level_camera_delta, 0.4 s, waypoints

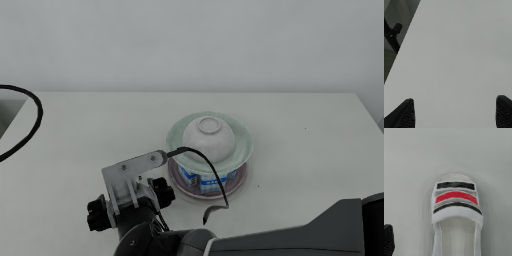R -123 462 291, -33 56 76, 92 0 40, 89. L -339 315 245, -19 71 68, 96 -1 28, 60. Camera 527, 0 70 71, 100 0 0

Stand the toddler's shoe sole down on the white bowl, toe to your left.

R481540545499501499501 L500500500500500500501
